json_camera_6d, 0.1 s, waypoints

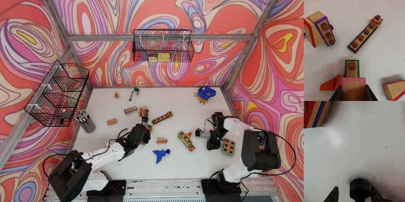R 358 281 887, -13 73 67, 35 -60 72, 44. L -35 177 868, 33 -19 92, 92 30 -27, 31. Camera 891, 0 -63 -78
{"right": {"position": [0.358, 0.281, 0.887], "rotation": [-0.927, -0.329, 0.181, 0.353, -0.600, 0.718], "gripper": 0.044}, "left": {"position": [-0.035, 0.177, 0.868], "rotation": [0.222, -0.936, -0.275, 0.917, 0.296, -0.268], "gripper": 0.031}}

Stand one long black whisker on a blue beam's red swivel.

{"right": {"position": [0.358, 0.277, 0.887], "rotation": [-0.930, -0.321, 0.180, 0.349, -0.613, 0.709], "gripper": 0.045}, "left": {"position": [-0.034, 0.177, 0.868], "rotation": [0.221, -0.936, -0.275, 0.917, 0.296, -0.269], "gripper": 0.000}}
